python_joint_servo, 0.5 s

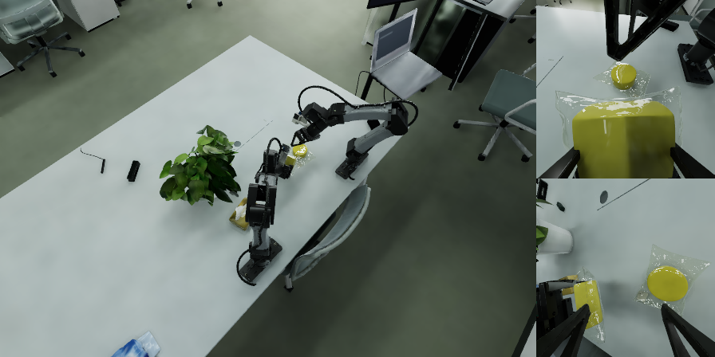R joints 29 61 43 -39 -11 42, 225 -170 137, 38 43 -82, -7 -87 -48, 92. L joints -53 96 48 10 22 13, 209 -56 102, 13 -81 -58, -98 -19 4, 72. Camera -266 579 1314, 34 -37 -86, -74 -68 0
right.servo_j([0.504, 1.059, 0.747, -0.674, -0.187, 0.731])
right.gripper.move(0.092)
left.servo_j([-0.930, 1.668, 0.831, 0.166, 0.379, 0.235])
left.gripper.move(0.072)

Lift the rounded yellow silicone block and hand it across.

right.servo_j([0.535, 1.189, 0.770, -0.804, 0.046, 0.637])
right.gripper.move(0.093)
left.servo_j([-0.933, 1.676, 0.855, 0.129, 0.371, 0.242])
left.gripper.move(0.066)
